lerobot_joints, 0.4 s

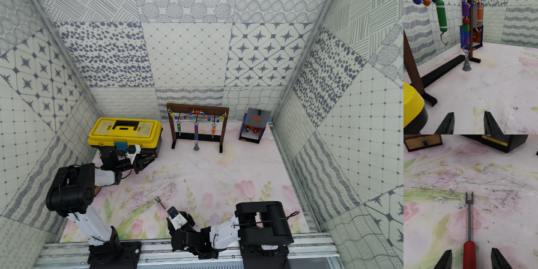R joints 88 102 34 31 43 26, 117 76 65, 68 58 -45, 66 -76 0, 39. L joints 8 105 39 46 74 20, 378 193 139, 39 -92 -9, -92 -39 1, 31. Camera -97 -28 876, 64 -4 -77, -4 -100 2
{"right_j1.pos": 88.4, "right_j2.pos": 102.4, "right_j3.pos": 34.2, "right_j4.pos": 31.4, "right_j5.pos": 42.7, "right_j6.pos": 25.7, "right_grip.pos": 45, "left_j1.pos": 7.5, "left_j2.pos": 105.1, "left_j3.pos": 39.0, "left_j4.pos": 46.1, "left_j5.pos": 73.6, "left_j6.pos": 20.1, "left_grip.pos": 36}

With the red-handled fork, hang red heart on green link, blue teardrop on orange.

{"right_j1.pos": 89.3, "right_j2.pos": 104.2, "right_j3.pos": 35.1, "right_j4.pos": 30.7, "right_j5.pos": 43.9, "right_j6.pos": 26.7, "right_grip.pos": 46, "left_j1.pos": 7.5, "left_j2.pos": 105.1, "left_j3.pos": 39.0, "left_j4.pos": 46.1, "left_j5.pos": 73.6, "left_j6.pos": 20.1, "left_grip.pos": 36}
